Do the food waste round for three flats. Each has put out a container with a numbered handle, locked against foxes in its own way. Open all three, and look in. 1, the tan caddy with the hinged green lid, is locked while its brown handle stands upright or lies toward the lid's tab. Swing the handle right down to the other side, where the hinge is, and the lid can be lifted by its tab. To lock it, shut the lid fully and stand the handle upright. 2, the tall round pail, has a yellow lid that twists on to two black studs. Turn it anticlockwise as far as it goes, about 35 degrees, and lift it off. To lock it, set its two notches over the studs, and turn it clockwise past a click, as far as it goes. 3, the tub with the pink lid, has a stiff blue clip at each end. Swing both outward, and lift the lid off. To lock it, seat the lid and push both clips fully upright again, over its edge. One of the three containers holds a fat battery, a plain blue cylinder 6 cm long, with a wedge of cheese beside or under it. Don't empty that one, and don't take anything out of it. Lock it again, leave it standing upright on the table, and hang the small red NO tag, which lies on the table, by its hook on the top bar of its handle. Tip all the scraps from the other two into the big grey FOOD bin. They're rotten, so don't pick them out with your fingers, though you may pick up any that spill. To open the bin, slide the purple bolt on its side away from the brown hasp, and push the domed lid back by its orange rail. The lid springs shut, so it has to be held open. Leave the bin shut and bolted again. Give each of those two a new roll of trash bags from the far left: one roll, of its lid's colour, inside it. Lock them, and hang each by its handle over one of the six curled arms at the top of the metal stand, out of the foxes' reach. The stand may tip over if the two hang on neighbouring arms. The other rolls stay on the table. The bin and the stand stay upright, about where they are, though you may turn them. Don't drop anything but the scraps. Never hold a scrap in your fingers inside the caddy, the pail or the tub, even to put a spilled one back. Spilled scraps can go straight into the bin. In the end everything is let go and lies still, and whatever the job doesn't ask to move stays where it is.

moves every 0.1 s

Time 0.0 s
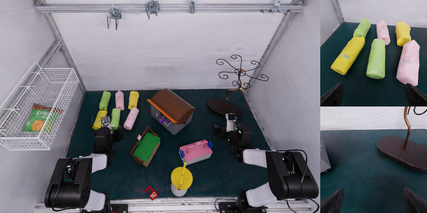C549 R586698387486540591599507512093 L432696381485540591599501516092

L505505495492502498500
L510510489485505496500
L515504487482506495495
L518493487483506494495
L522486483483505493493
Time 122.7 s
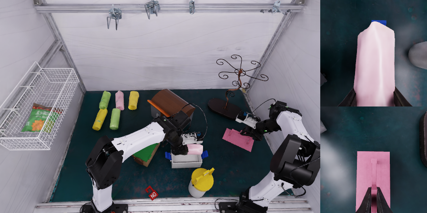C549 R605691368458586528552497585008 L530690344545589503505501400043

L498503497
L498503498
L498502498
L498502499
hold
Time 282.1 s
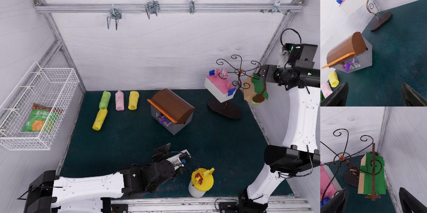C549 R623618398525557578596495472079 L515668331549539578553557438080

L497496509498499500500
L497497508498499500500
L496497509499498500500
L496497509
L496497509499498500500
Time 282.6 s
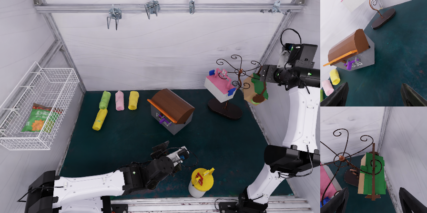C549 R623618398525557578596495472079 L514669334546540579555557439080

L496497510499498500500
L497496508
L499496505
L500495503
L501495501
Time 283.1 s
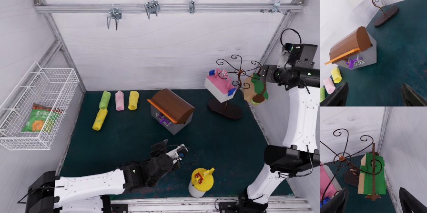C549 R623618398525557578596495472079 L513669336544541580556558440080

L501495501
L501494502
L501494501
L501494501
L501495500
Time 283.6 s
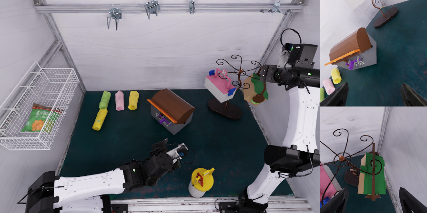C549 R623618398525557578596495472079 L513669337545540580556557440080

L499498500
hold
hold
hold
hold
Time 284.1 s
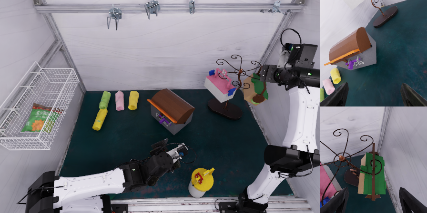C549 R623618398525557578596495472079 L513669337545541579555557439080

L500498500
L500498500
hold
hold
hold
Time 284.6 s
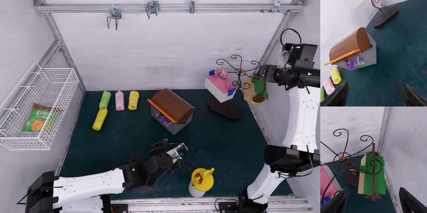C549 R623618398525557578596495472079 L513668337545541579555557439080

hold
hold
hold
hold
hold
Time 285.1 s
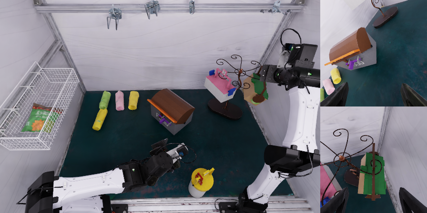C549 R623618398525557578596495472079 L513668337545541579555557439080

hold
hold
hold
hold
hold
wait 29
done
